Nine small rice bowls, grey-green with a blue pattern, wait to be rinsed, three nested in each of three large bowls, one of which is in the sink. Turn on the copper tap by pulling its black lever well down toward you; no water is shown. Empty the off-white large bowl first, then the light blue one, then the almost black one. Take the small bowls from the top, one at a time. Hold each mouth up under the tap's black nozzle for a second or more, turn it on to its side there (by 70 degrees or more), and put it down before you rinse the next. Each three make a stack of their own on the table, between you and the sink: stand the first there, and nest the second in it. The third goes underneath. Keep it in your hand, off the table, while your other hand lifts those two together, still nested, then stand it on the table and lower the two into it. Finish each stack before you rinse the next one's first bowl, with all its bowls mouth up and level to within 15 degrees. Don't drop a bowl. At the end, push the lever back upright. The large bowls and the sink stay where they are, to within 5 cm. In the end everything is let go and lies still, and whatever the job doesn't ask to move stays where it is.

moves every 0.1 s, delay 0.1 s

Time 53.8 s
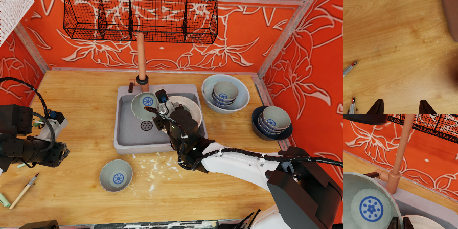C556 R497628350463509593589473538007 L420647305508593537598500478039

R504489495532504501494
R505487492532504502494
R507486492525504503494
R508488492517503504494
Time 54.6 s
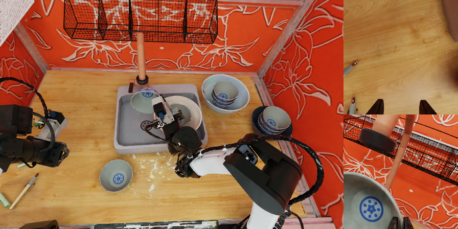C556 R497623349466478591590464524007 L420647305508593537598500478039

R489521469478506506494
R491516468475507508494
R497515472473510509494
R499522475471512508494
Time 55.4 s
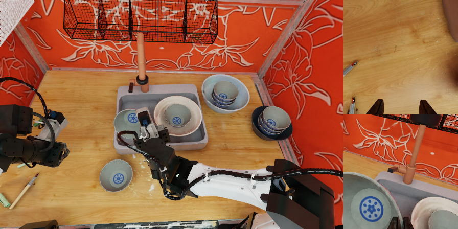C556 R485631328470521593594487533007 L420647305508593537598500478039

R501527470471513504494
R502527469471513503494
R502529468471513502494
R500533467471512501494
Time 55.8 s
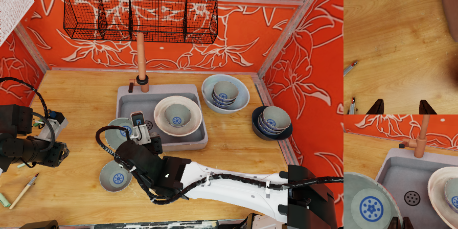C556 R481632319474544586596503528007 L420647305508593537598500478039

R499540465470511500494
R499544463470510498494
R499542463470510498494
R498538464470510499494
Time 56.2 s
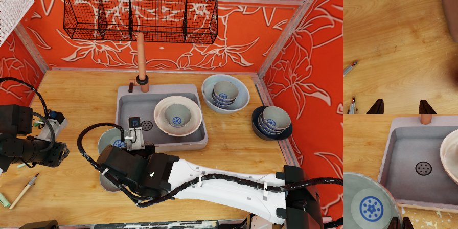C556 R477639309476566571597514520007 L420647305508593537598500478039

R498539466471509499494
R499542467471509499494
R501547473475508498494
R503547479479506497494
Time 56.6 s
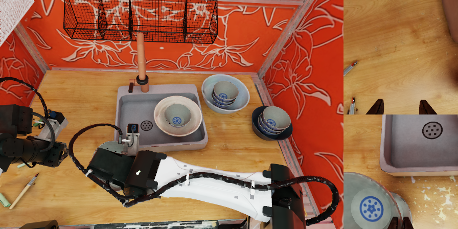C556 R474647300477582552597522509007 L420647305508593537598500478039

R504542486484505496494
R506533492490504496494
R508532496494503494494
R509532499497503494494
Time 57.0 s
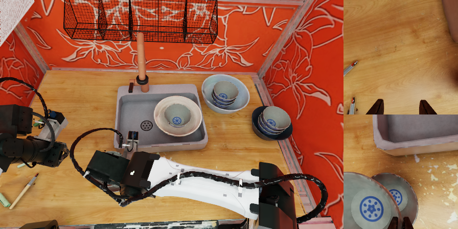C556 R473652295476588541597525505007 L420647305508593537598500478039

R509532501499503493494
R508532502499503493494
R508528502500503494494
R508527502500502494494
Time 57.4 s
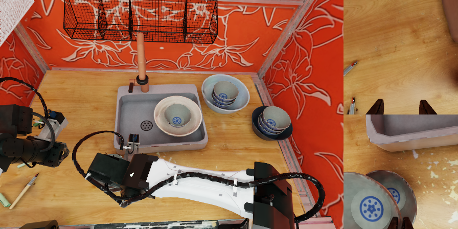C556 R473656295476589540597524504007 L420647305508593537598500478039

R509527502500502494494
R509528503500502494494
R509526503500502494494
R509524502500502493494
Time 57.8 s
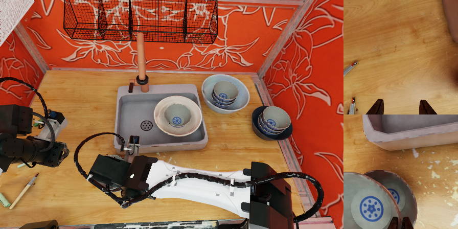C556 R473658295476588540597525504007 L420647305508593537598500478039

R509522502500502493494
R509520502500502493494
R509520503500502493494
R509519503500502494494
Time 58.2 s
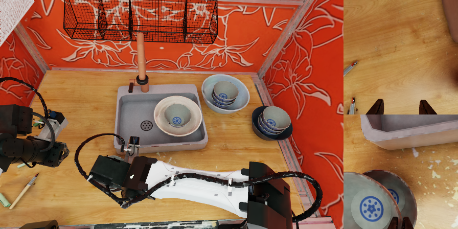C556 R473660295477589540597524504007 L420647305508593537598500478039

R509517502500502494494
R508511503501502496494
R505503503502502498494
R504500503
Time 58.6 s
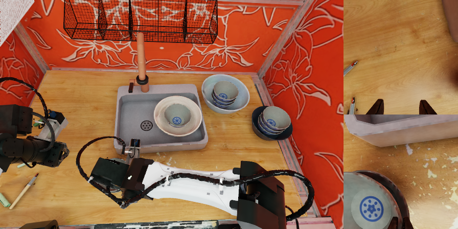C556 R475664295481590540598520502007 L420647305508593537598500478039

R503500502
R502500501
hold
hold
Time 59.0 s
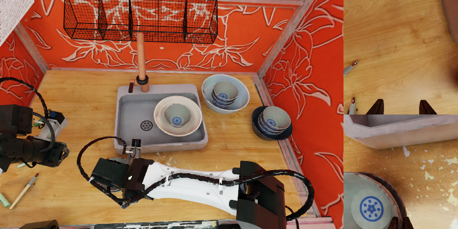C556 R475664296481589541598519502007 L420647305508593537598500478039

hold
R500499500500500500520
R500499500500500500520
R500499500500499499516
hold
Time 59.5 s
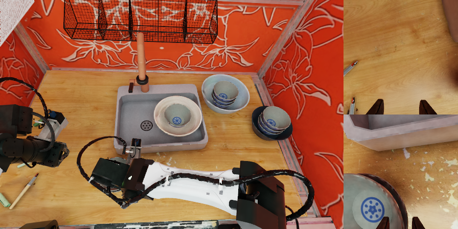C556 R475664296481589542598520502026 L420647305508593537598500478039

R501500498
R501500498
hold
hold
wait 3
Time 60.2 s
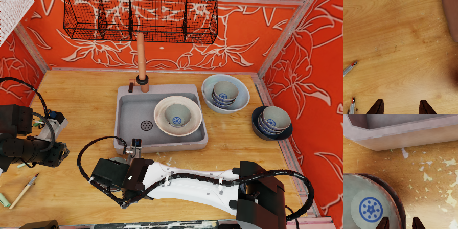C556 R476664296482589541598519502026 L420647305508593537598500478039

hold
R498499500
hold
hold
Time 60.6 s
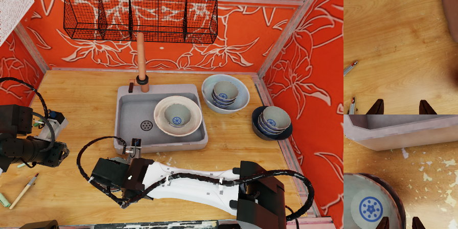C556 R475664296482589542598519502026 L420647305508593537598500478039

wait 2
R501487495
R502473491
R510466499
R519463506499501501500
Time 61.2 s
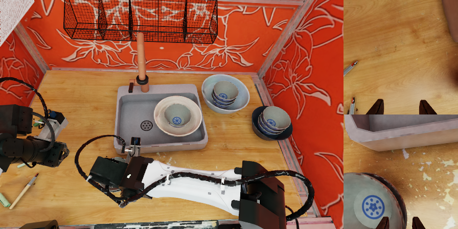C556 R475660296483590541598518502026 L420647305508593537598500478039

R530469516
R534475524500502502500
R536484530
R536493528
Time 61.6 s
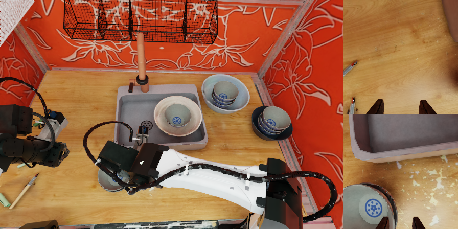C556 R484651303483589542598519499026 L420647305508593537598500478039

R532497527
R529496528500498501500
R528494528
R527493528501498502500
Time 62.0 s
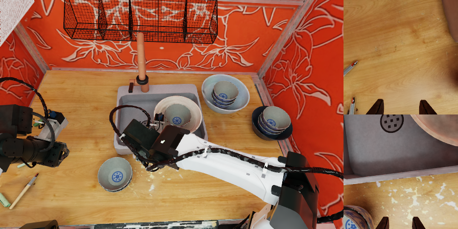C556 R495651314486590540599517497026 L420647305508593537598500478039

R527493528501497502507
R527494529501497503508
R528494529501497503505
R527494528501497503500
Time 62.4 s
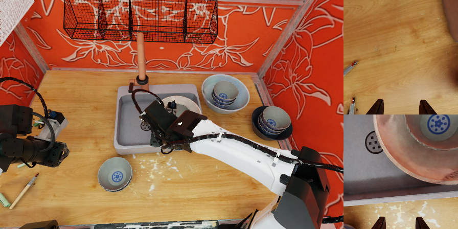C556 R505651325486591539599517496033 L420647305508593537598500478039

R526493528502497503500 L510502492499495496500
R525492528502497503500 L520504484497490493500
R524491529502497503500 L529506477495486490500
R524490531503497503500 L531508473494483489500
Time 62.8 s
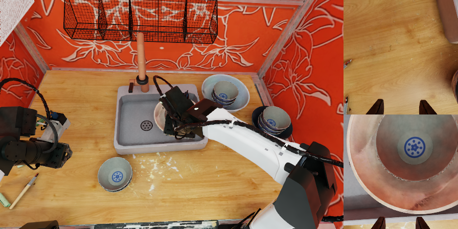C556 R515651334487592538599516494033 L426647303511592537598495482039

R522489533503497503500 L529509472492480489500
R522490534503497503500 L527510471491479489500
R512495524502497502500 L515508480493482493500
R511500520501497501500 L512508482493483494500
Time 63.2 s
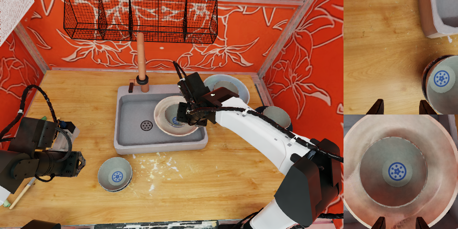C556 R524647345486590541598518494033 L437649295518592534598483494039

R509501518500497501500 L511508483494484495500
R510500519 L514508482494486495500
R509500516 L508507485495488496500
R508502512 L505507488495488497500
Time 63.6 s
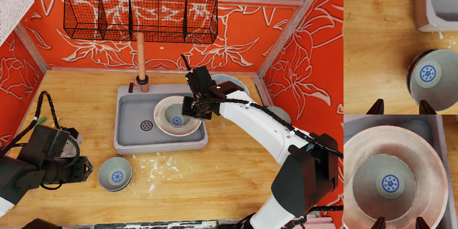C556 R528647351485590541598518495033 L443650291521592532597477505039

R505504510 L504507490495490498500
R504504510 L505507489496491498500
R505504510 L504506490496492499500
R505503510 L502506491497492499500
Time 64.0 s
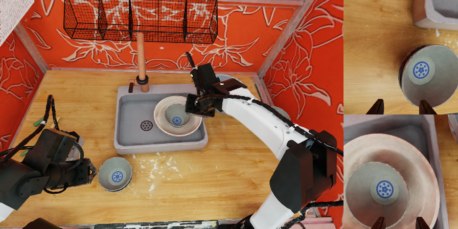C556 R530648353485591540598518496033 L446651289522593531595473513039

R504503510 L502505492497493499500
R503503510 L502506492497493499500
R502502509 L501505493498494500500
R500501507 L499505495498495501500
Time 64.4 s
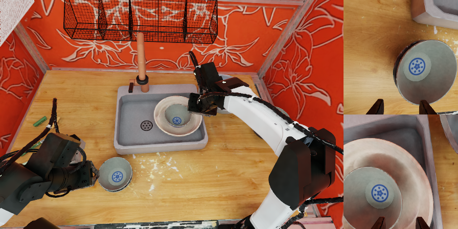C556 R532649354485591539598518496033 L448651287523593530594471517039

R498500506 L497504497499496501500
R497500506 L496504498499497502500
R497500506 L496504498
R497500505 L496504498
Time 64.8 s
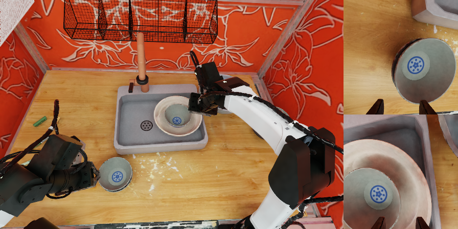C556 R532649355485591539598518496033 L448651287523592530593470520039

R498500505 L496504498
R498499504 L496504498
R499499504 L497503499
R499499502 L498501499
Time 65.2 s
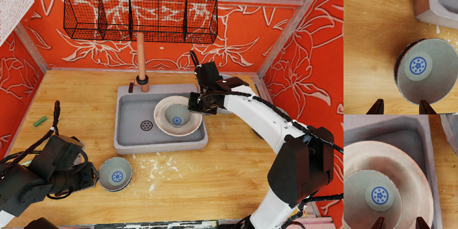C556 R531649356484591539598519497033 L448652287521593530594472521039

hold
hold
hold
hold
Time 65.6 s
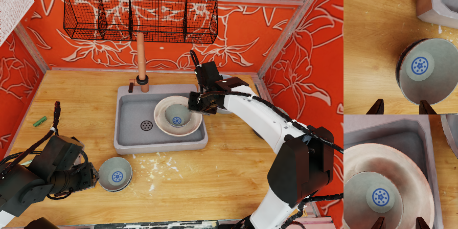C556 R531649356484590540598519497033 L447652286521593530594472521039

hold
R499510500
R497519500
R496527499
R496532496
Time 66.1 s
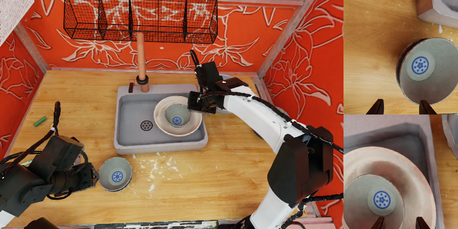C556 R531651357483589542598520497033 L447652286521593530594473521039

R496530497499501499500
R497519498
R496515498
R496514497
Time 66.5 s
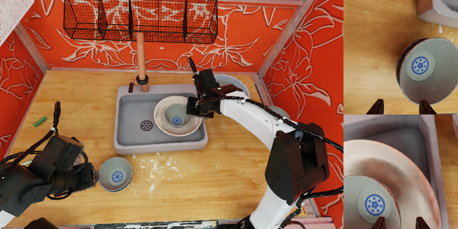C556 R531657358483589541598520497033 L447652286521593530594473521039

R497517495
R497519494
R497519494
R497519494
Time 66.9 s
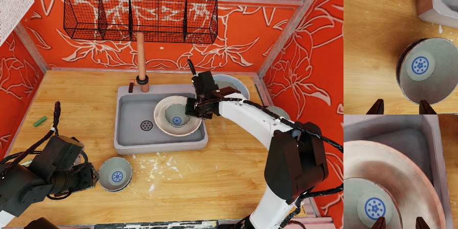C556 R530659358483589542598520497033 L447652286521593530594473521039

R498516494
R499513494
R499510494
R500509494
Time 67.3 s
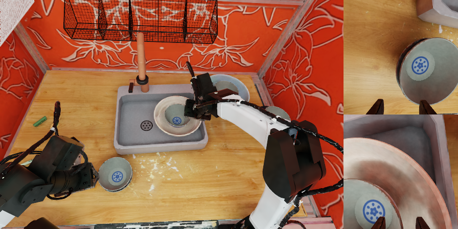C556 R529661358482589542598521497033 L447652286521593530594473521039

R500509493498501498500
R500508493
R501506496
R501503498
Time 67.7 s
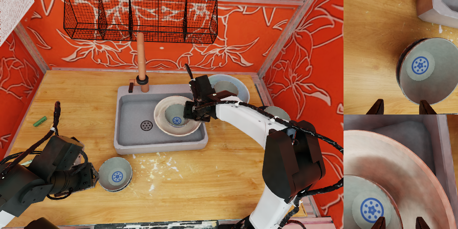C556 R529663356484590541598519496033 L447652286521593530594473521039

hold
hold
hold
hold
R500500500500500500467
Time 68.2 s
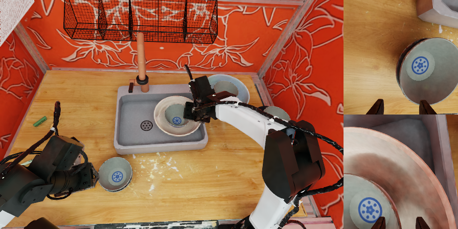C556 R529663356484590541598519496033 L447652286521593530594473521039

R500500500500500500467
R500500500500500500487
R500500500500500500495
R500500500500500500495
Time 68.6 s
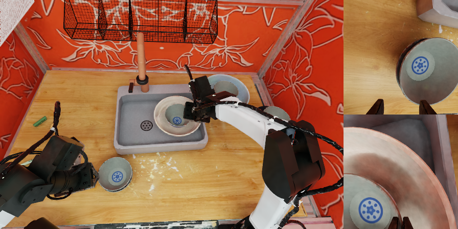C556 R529663356484590541598519496006 L447652286521593530594473521039

R500500500500500500495
R500491500
R500483500
R500469499
R500456500
R495444504502496502495
R492438505504492504495
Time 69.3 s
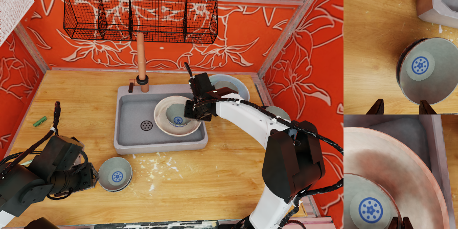C556 R530657356486591539598517495006 L447652286521593530594473521039

R482443503504488505495
R474450500503486505495
R465459498503484505495
R456467498502483505495
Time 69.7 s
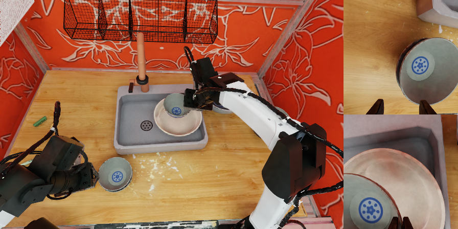C556 R524644358480589541598519505006 L447652286521593530594472521039

R453475497501483505495
R453477498501483505495
R455475499502484506495
R455471500503484506495
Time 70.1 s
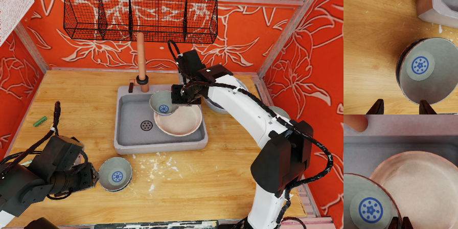C556 R511640358473589537596521520006 L447652286521593530594472521039

R461483499503486506495 L501513504
R467496498502488506495 L502526507
R479500497501492505495 L502526507
R486497501502494505495 L503529507
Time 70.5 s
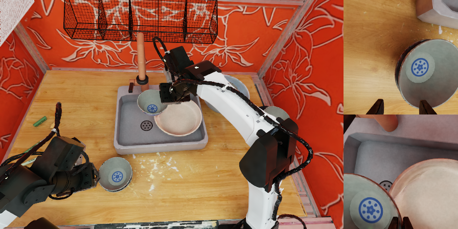C556 R501640357467588534593523529006 L448657287521593529594472521039

R490492503503496505495 L505525511
R491488503503496505495 L505527510
R492488503503497505495 L503521508
R492488502503497505495 L503517508
